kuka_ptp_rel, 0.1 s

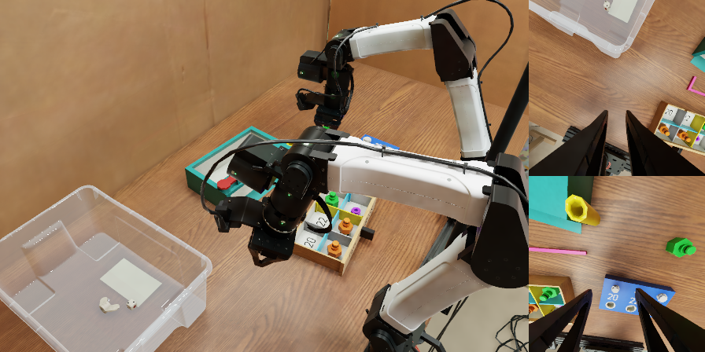R joints 9 117 96 -70 -1 -4, 387 -192 107, -1 1 -100, 22 -97 -1, 57. L joints 10 69 63 -68 -4 -17, 238 305 193, 26 12 -96, 46 -89 1, 25. Camera -44 666 779, 46 -60 -66, -79 -61 0

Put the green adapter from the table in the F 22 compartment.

R: PTP_REL {A1 -1.67, A2 1.53, A3 2.21, A4 -0.54, A5 -0.03, A6 -1.95}
R: GRIP(57.7)
L: GRIP(24.2)
